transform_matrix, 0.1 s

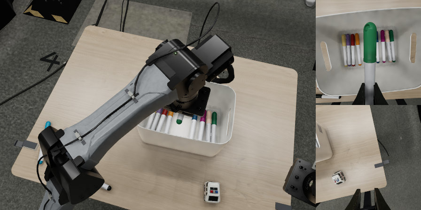R 255 -289 234, 36 -8 -93, -20 -98 1, 22. L 374 -15 206, 24 -3 -97, -4 -100 2, 13. Camera 61 -35 807, 44 12 -89, 27 -96 0
right matrix: 0.909 -0.205 0.362 0.255 -0.188 -0.979 -0.082 -0.289 0.371 0.006 -0.929 0.234; gripper: 0.022
left matrix: 0.969 -0.043 0.245 0.374 -0.038 -0.999 -0.026 -0.015 0.246 0.016 -0.969 0.206; gripper: 0.013

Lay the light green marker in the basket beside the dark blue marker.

right gripper: 0.021
left matrix: 0.967 0.045 0.252 0.373 0.046 -0.999 0.003 -0.023 0.252 0.009 -0.968 0.196; gripper: 0.000
